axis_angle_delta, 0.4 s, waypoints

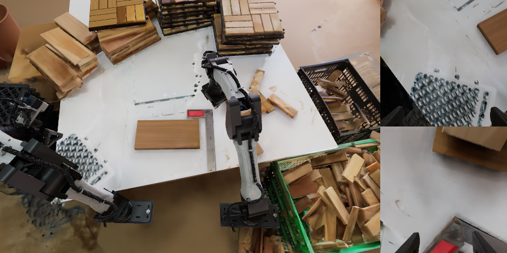R 473 -102 52, 4 2 -100, -81 -58 -5, 56. L 225 464 236, 52 -27 -81, -46 -89 1, 94. Camera -92 -32 871, 47 3 -88, 3 -100 -2

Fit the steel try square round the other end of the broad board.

right position: -0.2 -1.2 -3.4; rotation: -0.08 0.23 0.97 12.7; gripper: 4.4
left position: 0.0 0.0 0.0; rotation: 0.86 0.44 0.26 0.1; gripper: 9.4
